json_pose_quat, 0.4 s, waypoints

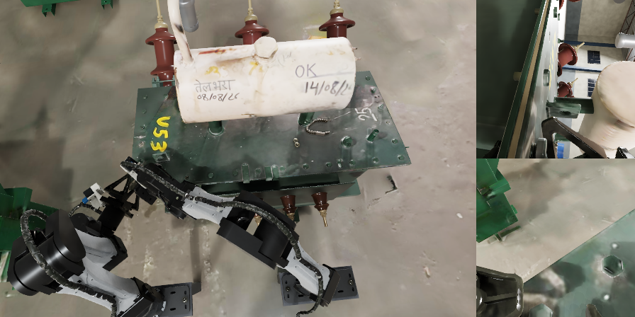R 347 263 16, 47 70 -54, 81 -59 -6, 45. L 332 283 24, 89 -44 -12, 14 0 99, 77. Camera 58 -22 803, 38 -2 -92, -10 -100 -1
{"right": {"position": [0.347, 0.263, 0.016], "rotation": [0.242, -0.788, -0.383, -0.416], "gripper": 0.045}, "left": {"position": [0.332, 0.283, 0.024], "rotation": [0.571, 0.625, 0.415, 0.335], "gripper": 0.077}}

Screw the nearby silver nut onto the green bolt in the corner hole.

{"right": {"position": [0.345, 0.267, 0.026], "rotation": [0.339, -0.689, -0.517, -0.378], "gripper": 0.046}, "left": {"position": [0.331, 0.282, 0.027], "rotation": [0.572, 0.623, 0.406, 0.345], "gripper": 0.076}}
